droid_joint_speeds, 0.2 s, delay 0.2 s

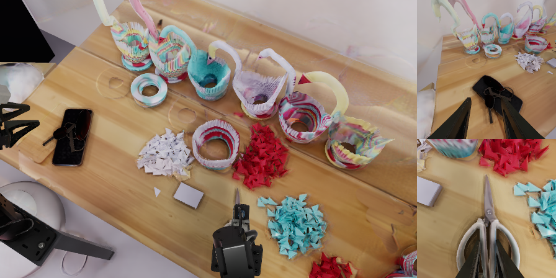R joints 41 76 19 -1 10 15, 224 -156 16, 52 21 -83, 39 -92 1, 24. L joints 59 69 31 -40 62 76, 224 395 125, 81 -37 -46, -41 -91 1, 50. Camera 112 -144 778, 36 20 -91, 48 -88 0

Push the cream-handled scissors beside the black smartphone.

[0.00, -0.23, 0.15, -0.34, 0.00, 0.00, 0.80, 0.00, 0.00, 0.00, 0.00, 0.00, 0.00, 0.45]
